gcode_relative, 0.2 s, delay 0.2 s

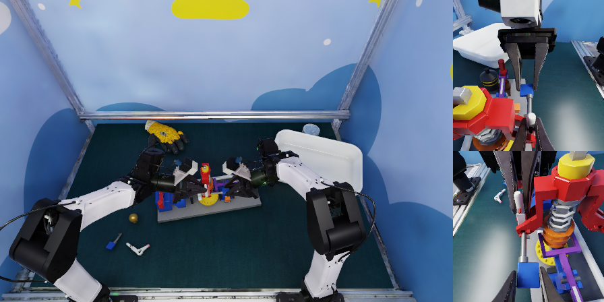R 320 -70 139, -8 85 -52, 99 3 -11, 23. L 311 15 166, 4 -94 -33, -100 -7 6, 10. Camera -125 -58 883, 64 -1 -77, -1 -100 0

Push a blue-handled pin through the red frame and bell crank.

T1 G91 G1 X-0.2 Y0.3 Z0.2 A0.0 B0.0 C0.0 S0.0
T2 G91 G1 X-0.3 Y-0.2 Z0.0 A0.0 B0.0 C0.0 S4.8
